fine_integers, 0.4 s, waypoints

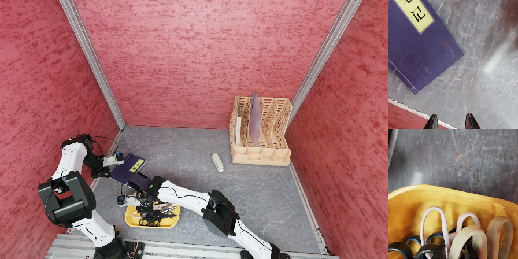R 162 250 65, -8 47 -88, 97 22 3, 19. L 285 435 129, 7 -15 -99, -86 -51 1, 29. Camera -86 -17 862, 69 5 -72, 7 -100 0
16164,25017,6541,-16936,-21451,-4712,1900,28544,43487,12898,26374,-15093,2101,2898

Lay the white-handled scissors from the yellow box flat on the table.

16136,24858,6407,-16932,-21530,-4632,0,28534,43489,12905,26377,-15108,2083,2978
